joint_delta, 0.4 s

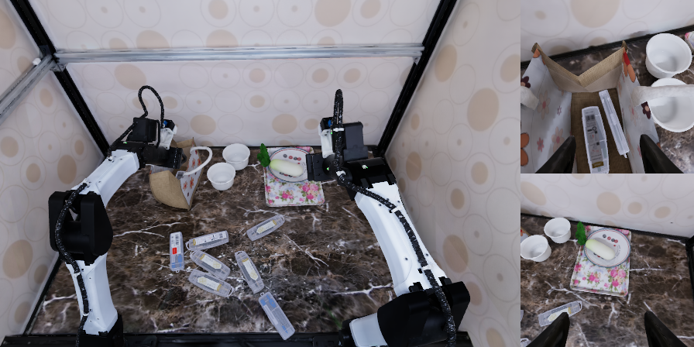R joints 10 81 86 -46 1 0, 393 -236 303, 74 12 -66, 17 -99 1, 71. L joints -7 120 103 -33 10 5, 553 217 159, 62 -24 -74, -28 -96 7, 60. Camera -137 -69 882, 65 0 -76, -1 -100 0

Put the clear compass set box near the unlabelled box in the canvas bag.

R500500500500500500501 L447381512301495482513
